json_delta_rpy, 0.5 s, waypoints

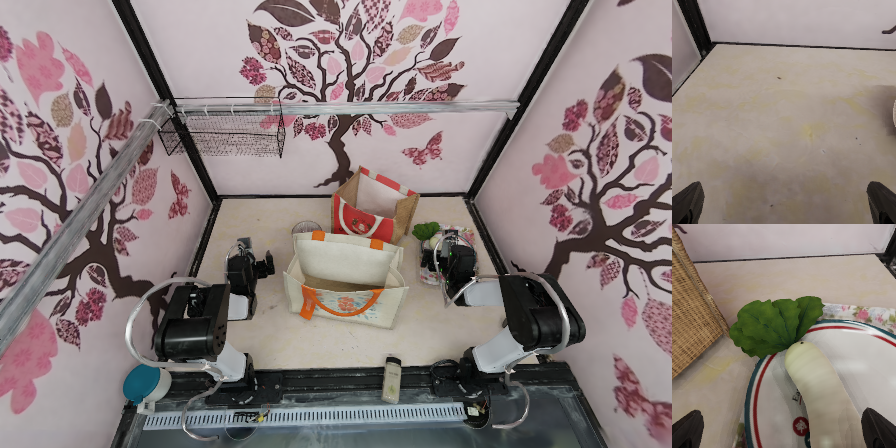R 391 -310 89, 89 -5 -45, -7 -100 -2, 96. L 382 330 96, 93 10 -36, 10 -99 -1, 96. Camera -131 68 878, 64 -2 -77, -3 -100 1

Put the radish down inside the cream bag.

{"right": {"position": {"x": 39.4, "y": -8.2, "z": -20.5}, "rotation": {"roll": -3.6, "pitch": 34.5, "yaw": 4.9}, "grip": 0.80}}
